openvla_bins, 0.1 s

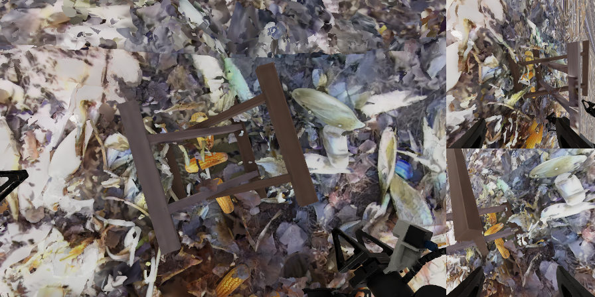R 247 169 567, -32 -63 71, 82 19 54, 76. L -376 51 523, 61 -36 70, 72 -10 -69, 75. Camera 823, 9 -9 -99

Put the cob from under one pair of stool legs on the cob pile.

118 130 129 137 112 139 205 135 123 132 127 143 126 204
